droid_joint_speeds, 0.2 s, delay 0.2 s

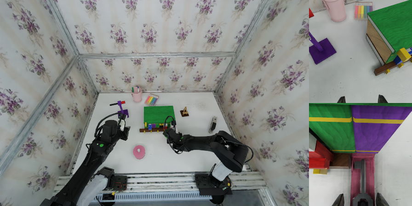R joints 49 97 41 -4 29 39, 291 -94 30, 67 1 -75, 3 -100 2, 43. L joints -16 49 34 -21 4 2, 278 214 177, 76 -29 -59, -35 -94 0, 39. Camera -118 48 884, 64 -2 -77, -2 -100 0

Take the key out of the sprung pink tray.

[0.00, -0.01, -0.02, 0.00, 0.02, 0.01, 1.00, 0.00, 0.00, 0.00, 0.00, 0.00, 0.00, 0.59]
